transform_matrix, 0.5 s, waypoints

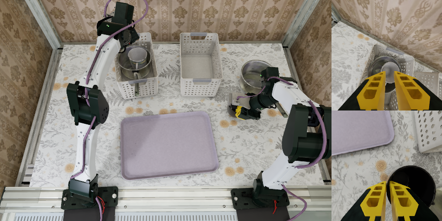R 313 -260 70, 9 44 -89, 99 -11 5, 6. L 583 194 209, 66 8 -75, 41 -87 27, 17. Camera -161 28 956, 48 0 -88, 0 -100 0
right matrix: 0.080 0.993 0.091 0.313 0.889 -0.113 0.444 -0.260 0.451 0.045 -0.891 0.070; gripper: 0.006
left matrix: 0.631 0.408 0.660 0.583 0.483 -0.872 0.078 0.194 0.607 0.269 -0.747 0.209; gripper: 0.017

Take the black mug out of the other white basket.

right matrix: 0.086 0.993 0.085 0.313 0.888 -0.115 0.445 -0.260 0.452 0.038 -0.891 0.071; gripper: 0.021
left matrix: 0.634 0.400 0.662 0.584 0.478 -0.876 0.071 0.194 0.608 0.271 -0.746 0.210; gripper: 0.016
